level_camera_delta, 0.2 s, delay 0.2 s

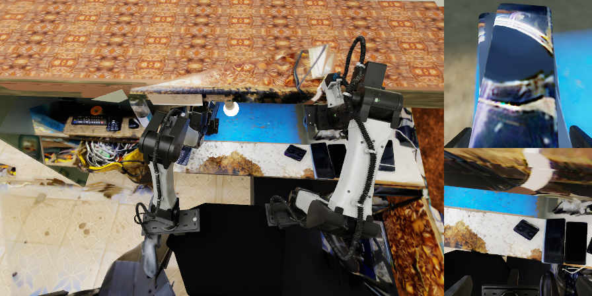R 288 561 389, -4 88 48, 100 1 8, 94. L -84 863 606, 13 60 79, 99 1 -17, 88. Camera 875, -1 88 47, 100 1 0

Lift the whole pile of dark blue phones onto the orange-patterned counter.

R500500500 L504501506502503499501
